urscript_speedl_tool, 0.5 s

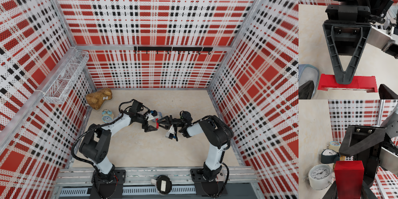R 76 741 414, -100 1 -1, -1 -100 1, 33. L 56 741 410, 86 51 0, 1 -2 -100, 90. Camera 888, 1 77 64, 100 -2 0

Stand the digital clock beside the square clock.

speedl(in_tool([0.000, 0.000, 0.000, 0.00, 0.00, 0.00]), a=5) # right
rq_move(255) # right
speedl(in_tool([0.000, 0.000, -0.001, 0.00, 0.00, 0.00]), a=5) # left
rq_move(3) # left
